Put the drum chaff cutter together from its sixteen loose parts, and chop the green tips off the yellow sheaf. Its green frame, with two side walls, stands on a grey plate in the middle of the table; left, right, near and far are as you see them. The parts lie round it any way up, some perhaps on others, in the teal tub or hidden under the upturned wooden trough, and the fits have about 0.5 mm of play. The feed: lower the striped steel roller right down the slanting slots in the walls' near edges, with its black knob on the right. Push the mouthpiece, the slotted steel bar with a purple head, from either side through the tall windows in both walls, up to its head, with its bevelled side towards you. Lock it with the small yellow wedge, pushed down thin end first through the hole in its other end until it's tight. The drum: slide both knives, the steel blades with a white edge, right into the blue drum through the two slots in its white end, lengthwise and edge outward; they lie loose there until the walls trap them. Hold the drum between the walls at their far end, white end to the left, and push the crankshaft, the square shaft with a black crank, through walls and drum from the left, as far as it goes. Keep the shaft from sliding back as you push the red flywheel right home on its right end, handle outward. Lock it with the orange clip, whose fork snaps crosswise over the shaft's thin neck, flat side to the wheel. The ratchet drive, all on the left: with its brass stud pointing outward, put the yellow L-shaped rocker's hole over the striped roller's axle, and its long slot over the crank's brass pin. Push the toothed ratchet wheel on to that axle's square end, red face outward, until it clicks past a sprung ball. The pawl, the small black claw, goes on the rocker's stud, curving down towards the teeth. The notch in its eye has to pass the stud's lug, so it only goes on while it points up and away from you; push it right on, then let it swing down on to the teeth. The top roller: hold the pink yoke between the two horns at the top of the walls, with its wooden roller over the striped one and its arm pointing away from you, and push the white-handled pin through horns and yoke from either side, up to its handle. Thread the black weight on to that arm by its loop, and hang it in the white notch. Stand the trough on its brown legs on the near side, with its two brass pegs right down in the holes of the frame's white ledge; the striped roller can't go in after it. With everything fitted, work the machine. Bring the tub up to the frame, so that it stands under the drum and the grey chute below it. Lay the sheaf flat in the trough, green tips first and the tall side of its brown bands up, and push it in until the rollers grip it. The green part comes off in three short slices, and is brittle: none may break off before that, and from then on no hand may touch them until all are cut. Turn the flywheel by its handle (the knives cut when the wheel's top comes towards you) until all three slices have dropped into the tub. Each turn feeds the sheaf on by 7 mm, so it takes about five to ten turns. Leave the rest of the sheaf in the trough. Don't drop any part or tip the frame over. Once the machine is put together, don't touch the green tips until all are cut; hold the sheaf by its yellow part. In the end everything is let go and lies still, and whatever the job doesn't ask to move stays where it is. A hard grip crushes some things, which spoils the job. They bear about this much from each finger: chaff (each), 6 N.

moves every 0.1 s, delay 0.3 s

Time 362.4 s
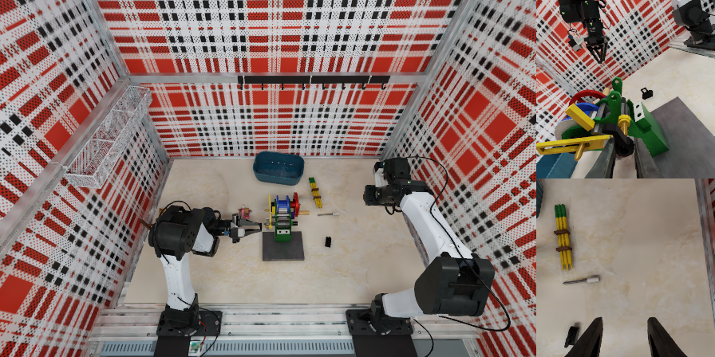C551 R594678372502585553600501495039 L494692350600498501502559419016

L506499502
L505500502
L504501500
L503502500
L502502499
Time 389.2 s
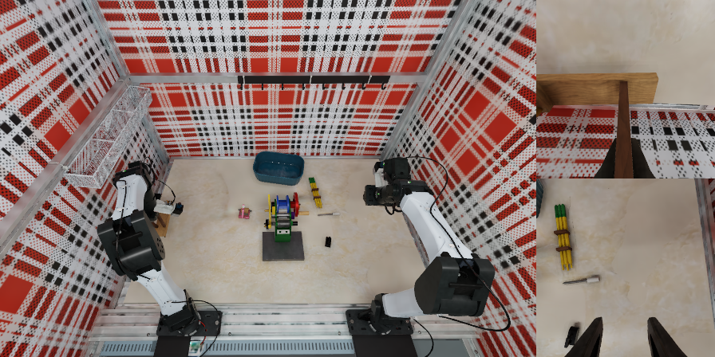C551 R594678372502585553600501495039 L396690358485599504504504400007

L573455491512514471494
L573455492513514470494
L575456493514514469494
L576457493514514468494
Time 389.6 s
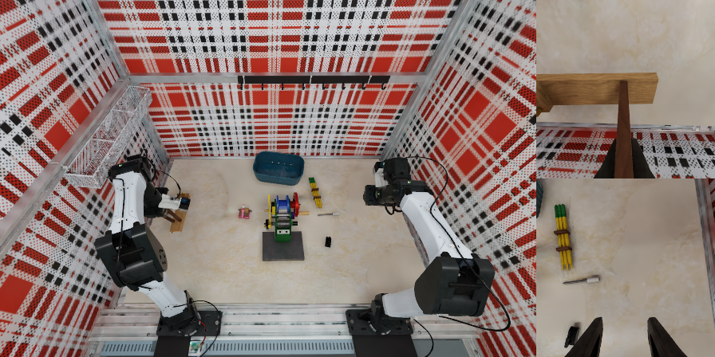C551 R594678372502585553600501495039 L414679356511599512495512401007

R490495495502495505500 L578459493515514468494
R481490491503491510500 L579461491515514467494
R463479481505482519513 L579465489514514466494
R449472473506475527513 L578466492515514465494
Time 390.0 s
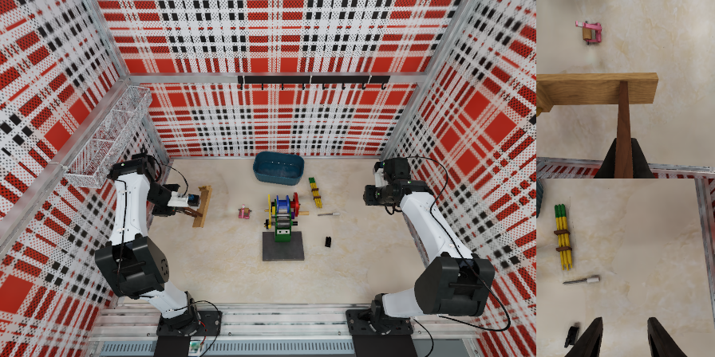C551 R593678372500585553600503496039 L437669354542588519486527405007

R439468467506469532515 L577468495516514465494
R433468464506466535508 L576468496517513464494
R429469462505464536513 L575468497517512463494
R427469460505463537509 L574468498518512463494
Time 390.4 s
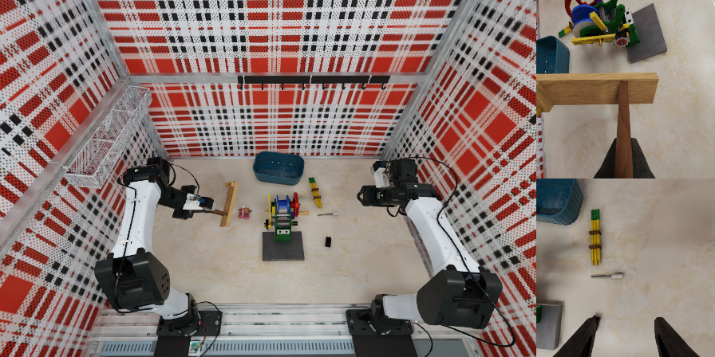C551 R583670367475578557597521513055 L457665350566573518482539409007

R428465460506463538511 L574468500518512462494
R429462459507463539506 L573469501519512462494
R429458459508463540500 L571472503520512462494
R430455459509463540500 L570474504521513462494
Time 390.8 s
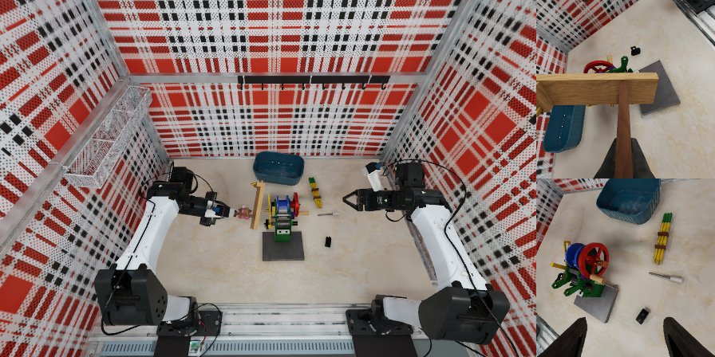C551 R562661357431557545573551546072 L483665346589544513486552416007

R435464471508472531500 L562476503521512465494
R441473482506481523500 L558480499520512467494
R454481494504490514500 L545481497518510473494
R466486502503495509500 L533478495516508478494
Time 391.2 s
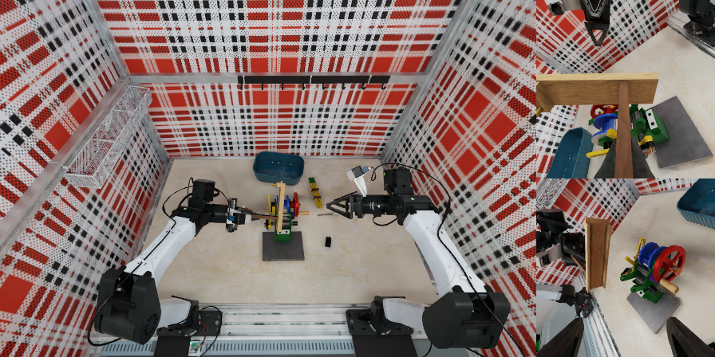C551 R544654348408531523539565565073 L496667346596525511494560420007

R481488505503499506500 L521472494515506482494
R491494506502501503500 L510467496514503487494
R496500505 L503466499513502490494
R497501503 L501474499510501493494
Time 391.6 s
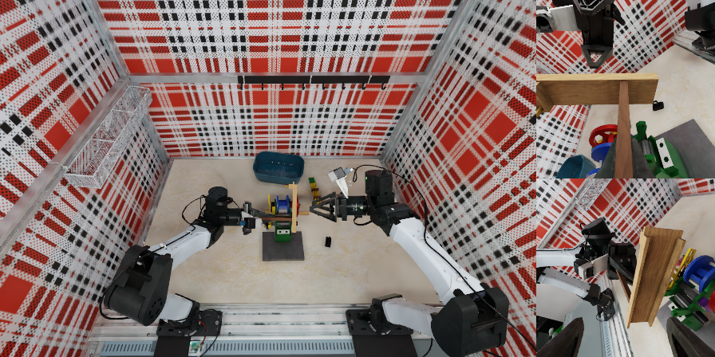C551 R531650345403520515524566571073 L507671346599509505498563423007

R497502502 L501479498508501495494
R498503501 L501484499507501496494
R498503500 L501487499505501497494
R499503500 L500490499504500498494
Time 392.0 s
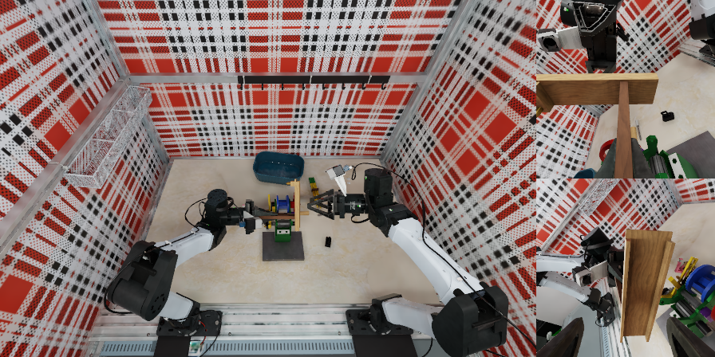C551 R531649346403519516525566571073 L507665346600502505502568427007

L500493499
L500495500
L500496500
L501498501
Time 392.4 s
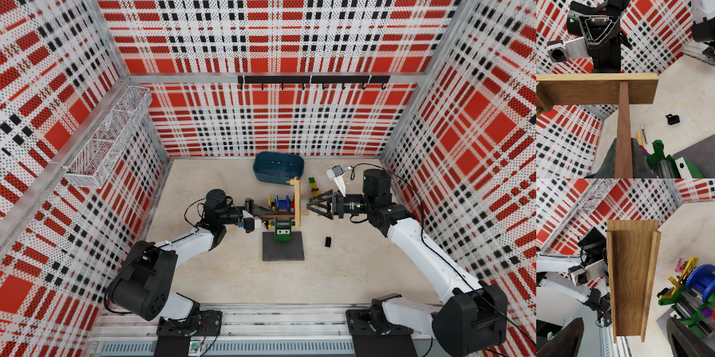C551 R530649347403519516525566571073 L507663346600500504503571429007

hold
hold
L500499502
L500499502
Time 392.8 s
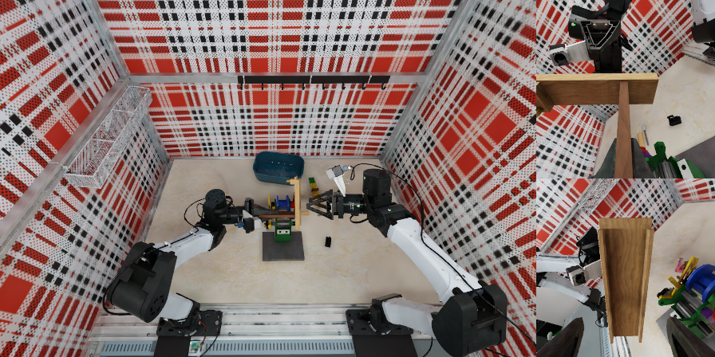C551 R530649347403519516525566571073 L508662345600499504503571430007

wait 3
R497501501
R493501501500499501500
R487502503
R485502504499500502500
R487500505
R490498506
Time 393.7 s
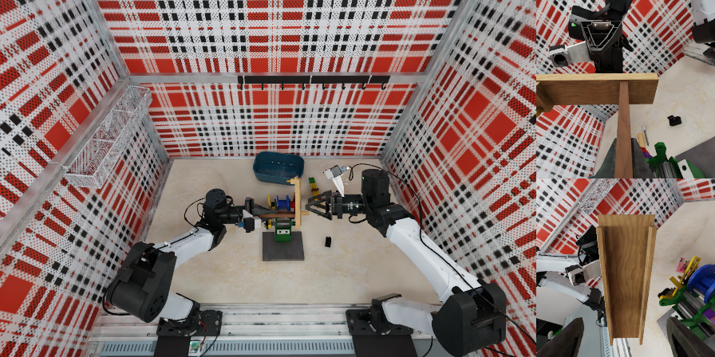C551 R528651346403519514523567570073 L508662345600500504503571430007

R492496506
R491497506
R491497505
R491498505
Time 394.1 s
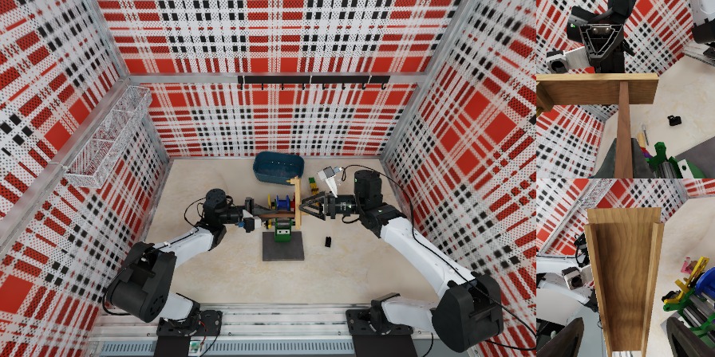C551 R524651347403518514523568570073 L508662346600500504503571430007

R492497505501501502500
R495496504
R498496504
R499497502
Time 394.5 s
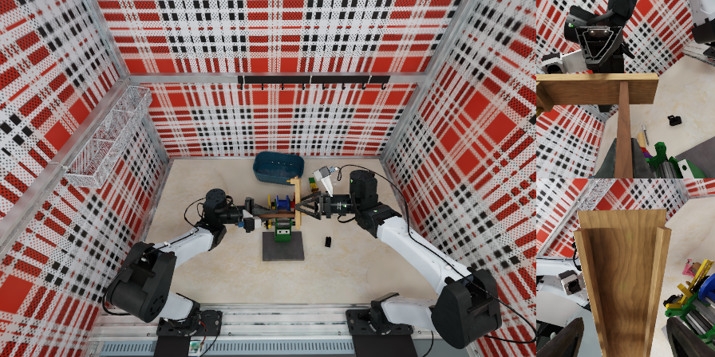C551 R521652348403518514522568570073 L508662346600500504503571430007

R500497502
R500498502
R500498502
R500498501
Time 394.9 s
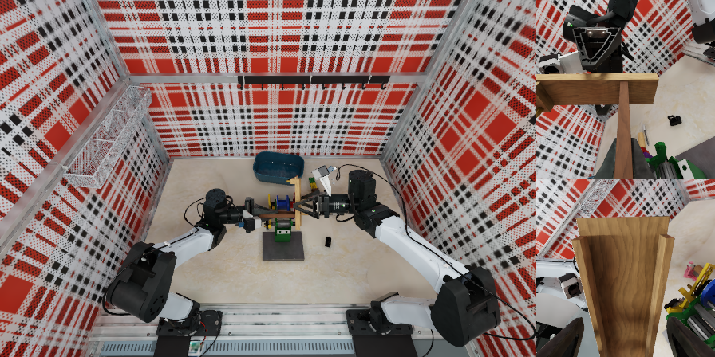C551 R521652348402517514522568570073 L508662346600500504503571430007

hold
hold
hold
R500500500500500500460
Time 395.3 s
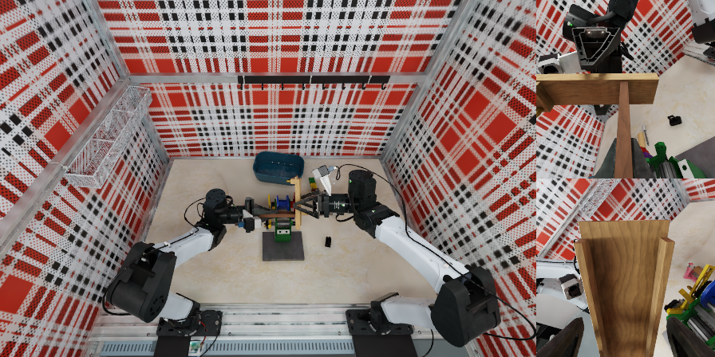C551 R521651348402516515522568570073 L508662346600500504503571430007

R500500500500500500460
R500500500501500500477
R500500500501500500489
R500500500500500500489
